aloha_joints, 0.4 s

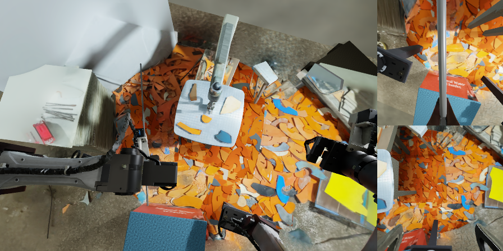R joints -12 78 99 -84 -7 -12, 279 -350 200, 46 1 -89, 2 -100 0, 93. L joints -73 84 75 -86 -8 -99, 87 104 61, 11 12 -99, 44 -90 -6, 4. Camera 109 -34 655, 25 8 -97, 32 -95 0
[-1.275, 1.459, 1.314, -1.507, -0.138, -1.733, 0.04, -0.217, 1.361, 1.731, -1.474, -0.113, -0.208, 1.00]

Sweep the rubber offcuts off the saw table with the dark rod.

[-1.698, 1.668, 1.567, -1.500, -0.116, -1.897, 0.00, -0.217, 1.361, 1.731, -1.474, -0.113, -0.208, 1.00]
